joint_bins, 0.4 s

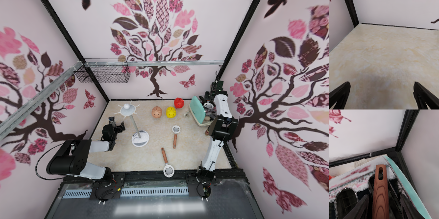R joints -16 125 123 -43 -2 -1, 567 -468 210, 67 -17 -72, -25 -97 0, 49. L joints -1 91 21 48 -9 -3, 387 335 84, 91 17 -37, 18 -98 -2, 95. Camera -58 -59 799, 64 -2 -77, -2 -100 0

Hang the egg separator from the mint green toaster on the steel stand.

128 128 128 128 128 128 128 128 128 128 128 128 128 255
